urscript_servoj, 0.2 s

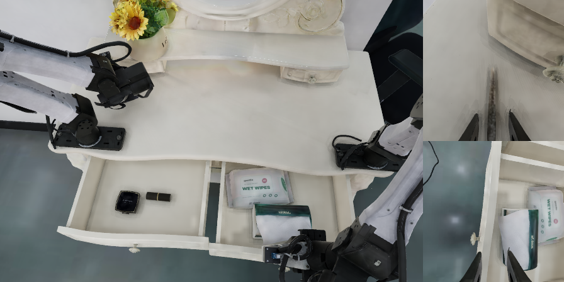R joints 150 110 71 -47 28 53, -272 -156 190, 17 43 -89, 98 6 21, 26. L joints -59 62 17 -40 -39 -83, 159 344 175, 59 26 -77, 43 -90 3, 32. Camera -384 0 908, 47 6 -88, 9 -100 -1
servoj([2.6178, 1.9245, 1.2401, -0.8125, 0.4823, 0.9288]) # right
rq_move(182) # right
servoj([-1.0298, 1.0744, 0.2979, -0.6973, -0.6880, -1.4423]) # left
rq_move(167) # left

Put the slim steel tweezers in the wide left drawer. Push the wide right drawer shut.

servoj([2.6188, 2.1159, 1.4683, -0.9237, 0.5295, 0.9598]) # right
rq_move(189) # right
servoj([-0.9885, 1.1050, 0.2822, -0.6413, -0.6820, -1.3753]) # left
rq_move(169) # left
